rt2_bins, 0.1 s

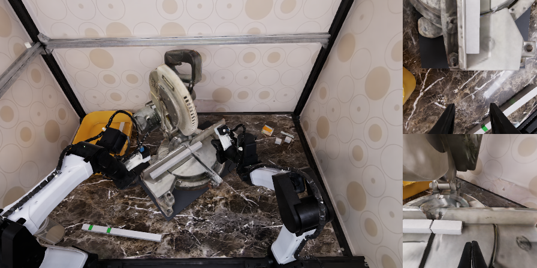R 436 -118 152, 73 62 -30, 65 -76 0, 0. L 270 185 163, 20 -22 -95, -77 -64 -2, 44. Camera -129 -65 882, 64 0 -77, -1 -100 -1

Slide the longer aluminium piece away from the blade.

0 128 128 126 128 128 128 255 127 130 128 128 130 129 138
